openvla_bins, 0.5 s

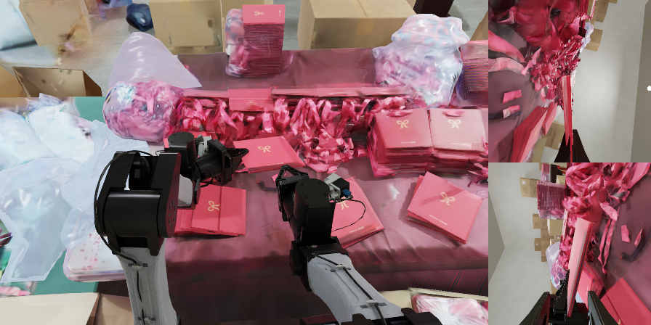R 95 30 738, -13 -56 82, 15 81 57, 38. L 0 -26 838, 80 -33 50, 1 -83 -56, 3. Camera 749, 0 -65 -76

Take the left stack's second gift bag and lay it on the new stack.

128 128 128 128 128 128 107 128 128 128 129 128 128 0
